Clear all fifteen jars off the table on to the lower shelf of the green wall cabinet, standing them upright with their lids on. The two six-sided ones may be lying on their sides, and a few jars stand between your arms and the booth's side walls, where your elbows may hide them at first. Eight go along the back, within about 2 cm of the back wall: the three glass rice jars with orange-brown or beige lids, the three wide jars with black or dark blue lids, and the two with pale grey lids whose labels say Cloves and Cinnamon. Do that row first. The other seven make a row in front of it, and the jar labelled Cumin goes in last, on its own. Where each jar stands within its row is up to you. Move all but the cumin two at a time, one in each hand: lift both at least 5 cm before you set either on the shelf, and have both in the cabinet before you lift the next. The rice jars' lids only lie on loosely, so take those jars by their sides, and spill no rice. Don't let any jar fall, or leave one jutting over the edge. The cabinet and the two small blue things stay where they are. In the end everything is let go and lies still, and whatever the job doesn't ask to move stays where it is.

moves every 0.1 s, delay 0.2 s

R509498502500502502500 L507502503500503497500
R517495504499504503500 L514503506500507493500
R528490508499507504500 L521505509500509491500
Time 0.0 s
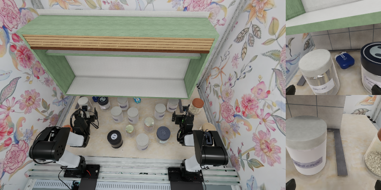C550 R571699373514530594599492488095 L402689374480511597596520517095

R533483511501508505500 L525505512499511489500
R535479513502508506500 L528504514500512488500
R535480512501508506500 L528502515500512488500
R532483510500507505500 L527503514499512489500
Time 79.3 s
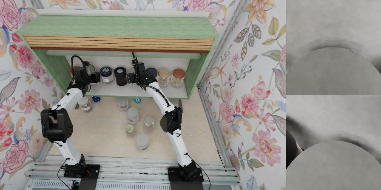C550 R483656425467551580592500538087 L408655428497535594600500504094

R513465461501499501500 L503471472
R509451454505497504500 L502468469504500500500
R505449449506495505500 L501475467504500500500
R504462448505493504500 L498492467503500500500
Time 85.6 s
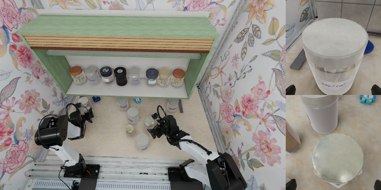C550 R516701347445562556572501570093 L388706384480532592598500521094

R491502515505502504500 L496497518505500501500
R491504513504502503500 L496501517504500501500
R493505511502502503500 L497503514
R495501510503502503500 L498503509
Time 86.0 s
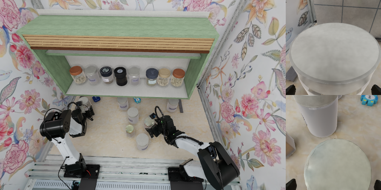C550 R513704351444560557572500570093 L386708390480528594598500521094

R496500509502502503500 L498501508
R496500508502502502500 L498499509
R495502508 L498500510
R495502508 L498501510
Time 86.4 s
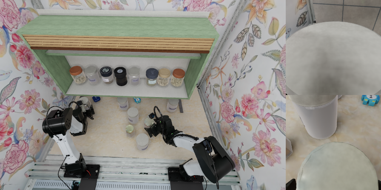C550 R511706353444559558572501569093 L386709393480527594598500521094

R495501509 L498502509
R496497509502502502500 L499502506
R497495508502502502500 L500501503
R497493508502502502500
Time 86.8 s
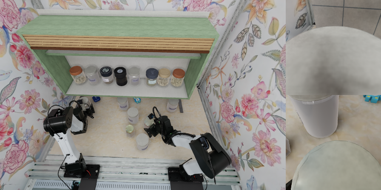C550 R511709353444560557572501570093 L385710396479526594598500521094

R497493508502502503500
R497493508502501503500
R497493508503501502500
R498494507502501502500
R499495505
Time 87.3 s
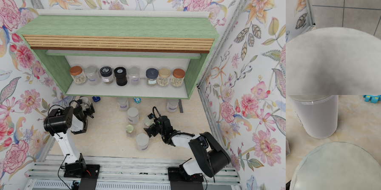C550 R510709353444560558572501569093 L385710396479526594598500522094

R500497503
hold
hold
hold
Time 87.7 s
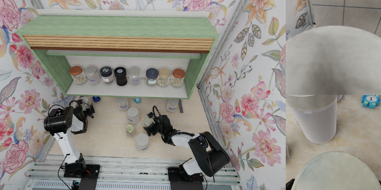C550 R509707355443558559572501569094 L385710396479526594598500522094

R500501500500500500460 L500500500500501500460
R500501500500500500460 L500500500500500500460
R500501500500500500460 L500500500500500500460
R500501499500500500460 L500500500500500500460
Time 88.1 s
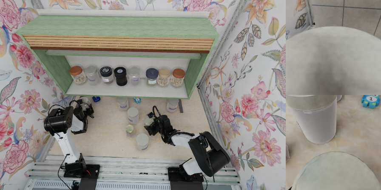C550 R509707355443557559572501569072 L385710396479526594598500521078

R500501499500500500460 L500500500500500500460
R500500499500500500460
R502495500499502499490 L501496495499501500490
R504490501499504499490 L503491490
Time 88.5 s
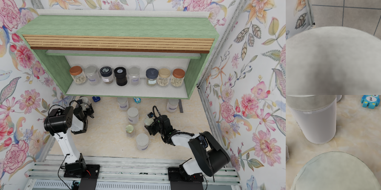C550 R509707355443557559573501569068 L385710396479526594598500521079

R505478504499507499490 L505485480499502500490
R506467507499508499490 L506479471
R505455513501509500490 L505474469500503500490
R503444519504510502490 L504472470
R502451517505508503490 L501480477
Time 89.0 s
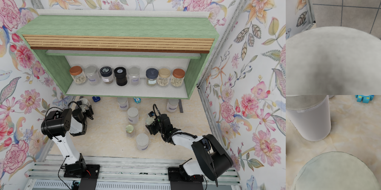C550 R512705355449562560577501564068 L387707391480528594598499521079

R504451517504509502490 L501478477498502500490
R506450517503510502490 L503473475497502500490
R508442521503511502490 L503460477497503500490
R508434524506512502490 L504453482498503501490
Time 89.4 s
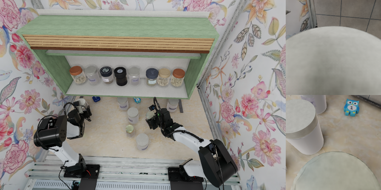C550 R512694360454562563582501558068 L387699384482527595598499519079

R509432523506512502490 L504456489495504500490
R513434523506513502490 L504459493494504499490
R515437522504514502490 L504458495494504499490
R515440522504514501490 L504457494494504499490
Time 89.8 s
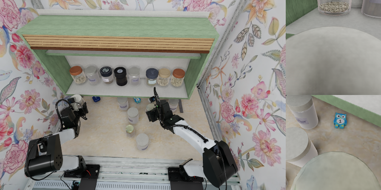C550 R513680367460562568587501550068 L388680380484522596599499517079

R513445523503513501490 L505457498495504500490
R512450524503512501490 L504455502496503500490
R511465516503509501490 L503472500496502500490
R509476509503506500490 L503487497496502500490
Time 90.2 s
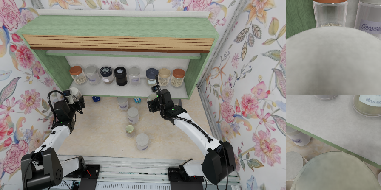C550 R515664374468560573592501540068 L389664381487523596599499514079

R507485502503503500490 L503500494496502500490
R505485502503502501490 L502499494
R503481504505502502490 L502494495
R503479505506502502490 L502490496502501502490
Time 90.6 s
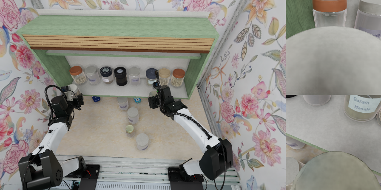C550 R517661376472562573593500535068 L389661382487528595599498514079

R502479505506502502490 L502489497503501502490
R502483504505501502490 L501490498503501502490
R501488502504501502490 L500494499
R501492501503500501490 L499497500
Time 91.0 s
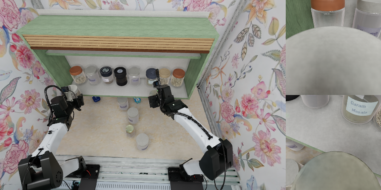C550 R517659377473561575594500534068 L390660381488528595599499512079

R500492500503500501490 L499498500
R499493500503500501490 L498498500
R499493500 L498498500
R499495500 L498498500
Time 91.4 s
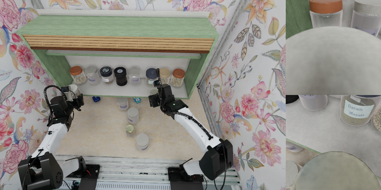C550 R518658377473560575594500534068 L390659381489527596599499511079

L499498501
L500498501
R499503499 L500498501
R499503499
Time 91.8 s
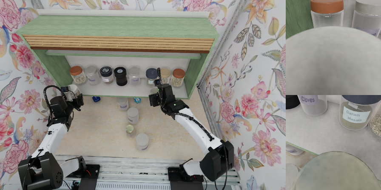C550 R518656377473558577594500533068 L390659381489527596599499512079

R500503499
R500503500
R500503500
R500503500
R500503500
R500503500
R500503500
R503497510499504500490 L501494510
R507491521499508500490 L503487520500502500490
R508490533499511500490 L504489533
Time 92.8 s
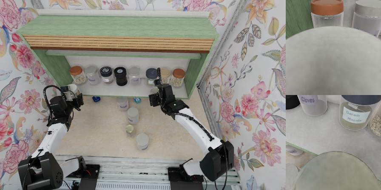C550 R518656377473557577594500533068 L390658381489526596599500512079

R510494542499513500490 L506500539498504499490
R512502543498513500490 L507510541496504499490
R512508539496512499490 L505512538497503499490
R509507530497509499490 L506507529498503499490
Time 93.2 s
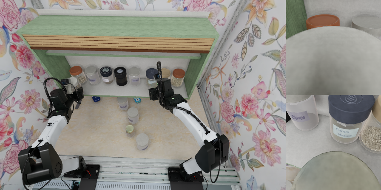C550 R519651387479555581597500525068 L390653392491524597600500509079

R507507524497508499490 L505506523
R506509519498506500490 L505508520
R505510519498506500490 L505511519500502499490
R505511517497505500490 L505513517
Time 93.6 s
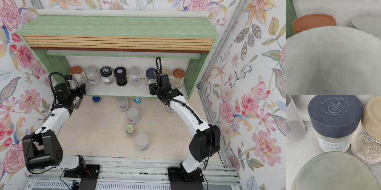C550 R521653396486556582598500517068 L391654401494525597600500507079

R504508516498505500490 L504512513
R503505513499504500490 L504510510
R503506510500503500490 L504510508
R503507510 L504512507
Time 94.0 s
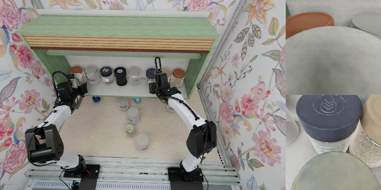C550 R522656400489558581599500514068 L392657405495526597600500506079

R503509511 L504514507498501499490
R503512510499503500490 L504516506
R503514508498503499490 L504514505
R503513507497503499490 L504512504
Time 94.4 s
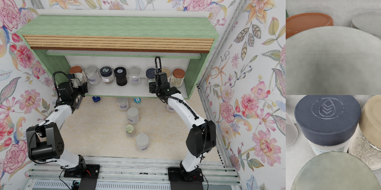C550 R522656401489556582599500513068 L392658407495524597600500505079

R503512506497502499490 L504510503
R503511505498502500490 L504510502
R503509505 L504510502
R503509504 L504510502
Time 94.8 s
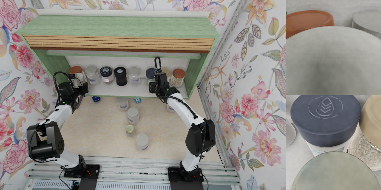C550 R522657402490557582599500513068 L392659407495525597600500505079

R502509504 L504510502
R501507503 L503508501
R501504501 L501505500
R501502500 L500503499
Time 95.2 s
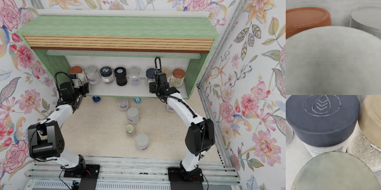C550 R522658403491557581599500512068 L392660408496525597600500504079

R501502500 L499502499
R500502500 L499502499
R500502500 L499502499
R501502500 L499502499
R501502500 L499502499
R500502500 L499502499
R500502499 L500502499
L500502499
R500502499 L499502499
R500502499499500499527 L500502499499500500517
R500502499499500499527 L500502499499500500517
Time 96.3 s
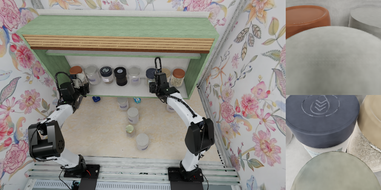C550 R523659403491557582599500511068 L393661408496526597600499504079

R500502499499500499524 L500502499499500500516
R500505498 L500502499
R500507497497499499500 L500502499
R499507497497499499500 L500502499
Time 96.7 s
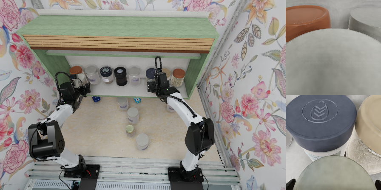C550 R523657404492556583599500510093 L393661408496526597600499504094

R500507497497499499500 L500502499
R499506497497499499500 L500502499
R499505497
R499504498 L500502499
R499502498
hold
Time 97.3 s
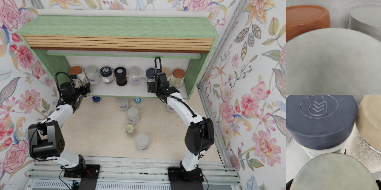C550 R523658403492557582599500510093 L393661408496526596600499504094

hold
hold
hold
hold
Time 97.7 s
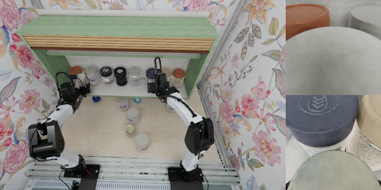C550 R523659403492558581599499510093 L393661408496526596600499504094

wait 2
R501493491 L501496492
R503487482 L502492484
R503480471500499500500 L502485475
R505472463501498500500 L502476471
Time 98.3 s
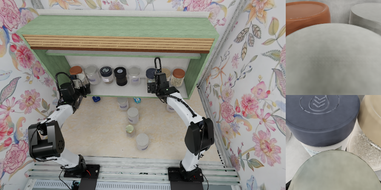C550 R523659403492559581599500511093 L393662407496528596600499504094

R502478455502494501500 L505479470504501501500
R500490453501492500500 L507487470504500501500
R498507453499490499500 L514503475503501500500
R494514456499489499500 L521509481504503500500
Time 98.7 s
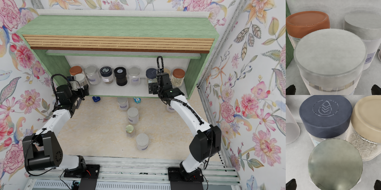C550 R524651393489556582599500514093 L394656398496525597600499505094

R492518457500488500500 L526510487505504500500
R491516459501488501500 L529507491507505500500
R490511461503488502500 L529502494509504500500
R489509462504488502500 L528500495510504500500
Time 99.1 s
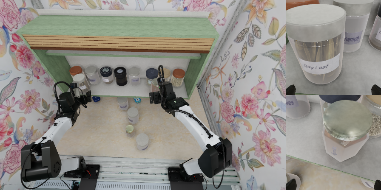C550 R523657379482560578597499523094 L400663390499527596600499501094

R489510462504488503500 L528499495510504500500
R490512462504488502500 L527499495511504500500
R490513463504488503500 L527499496511504499500
R490513463504488502500 L528499496510504499500
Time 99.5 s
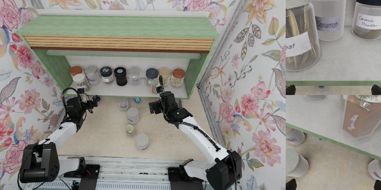C550 R521662366473559576594499534094 L410669387504524597600500495094

R490514463504488503500 L528499497510505499500
R490514463504488503500 L528502498509505499500
R491515463503488503500 L528507499508505498500
R491516463503488503500 L529509500507506498500
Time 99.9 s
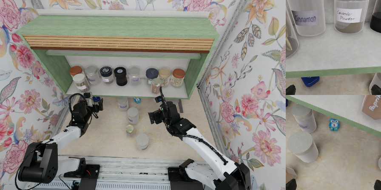C550 R519666356465558573590500544094 L419673384510520597599500490094

R491516463503488503500 L530508501507506498500
R492518462503487502500 L530506502507507498500
R492518463503487502500 L531505503508507497500
R492519463503487502500 L530505504508508497500
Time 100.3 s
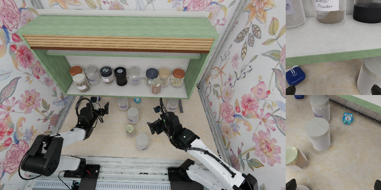C550 R517672344455557569584500555094 L428679382517518597598501483094

R492521463502487502500 L531506504507508497500
R493522463502487502500 L531505504507508497500
R495516476501491502500 L523498503507506497500
R496516478501492502500 L521498503507505497500
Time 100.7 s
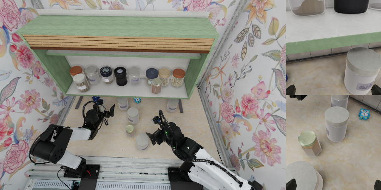C550 R514678330444554562574500567094 L439686382526517595596501473094

R496515479501492502500 L519497504507505497500
R496518476500491501500 L521501504506506497500
R497513483500494501500 L516499504505504497500
R498511486500495501500 L515495504505504497500
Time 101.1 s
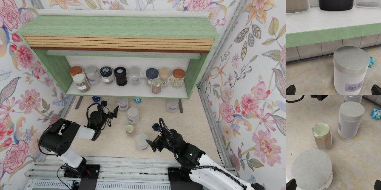C550 R512682323437552558567500574094 L445690382532514594595501468094

R499513487500495500500 L514493504505504497500
R500514486500496500500 L514495505504504497500
R500513487500496500500 L514497505504504498500
R500513489499496500500 L514496505504504498500
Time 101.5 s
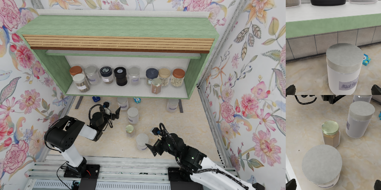C550 R511683318433550554563500578094 L448692382534513593594501465094

R501513491499497499500 L514495505504504498500
R501514490499497499500 L513495505504503498500
R501514489499497499500 L513495505504503497500
R501513492 L510495505504503498500
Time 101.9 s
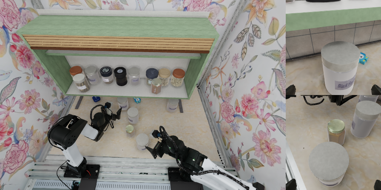C550 R511684316430549552560500580094 L450693382536513592593501464094

R502511496 L508494505504502498500
R502510498 L507492505504502498500
R503510499 L506492505503502498500
R503510499 L506493504503502498500
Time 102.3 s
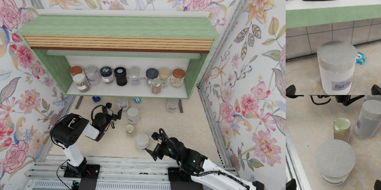C550 R510685313428549549557500582094 L452694382537513592593501463094

R503510499 L506494504503502498500
R502508499 L505495503502502498500
R501503500 L504498501
L503498500
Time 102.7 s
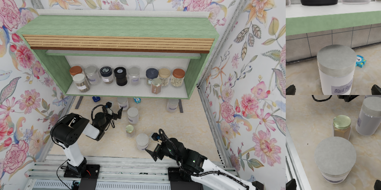C550 R510687313429550549557500582094 L452693383537511592593500462094

L502499500
hold
hold
hold
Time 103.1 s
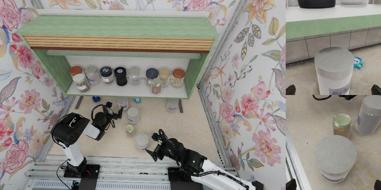C550 R511687313429551549557500582094 L453692383539509592592500461094

hold
R495506503501500501500 L502509506
R489513507 L505517512
R484519510502500502500 L507524518
R479517513502500503500 L508524520
R476511515504500506500 L509519522
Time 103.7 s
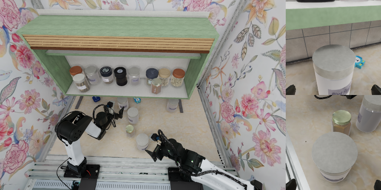C550 R510692314430552549558500582094 L454696386539511591592499461094

R474503516505499508500 L509515522503499499500
R478495514506499509500 L506509516
R480491514506499509500 L505506513
R481490512505499509500 L504504512
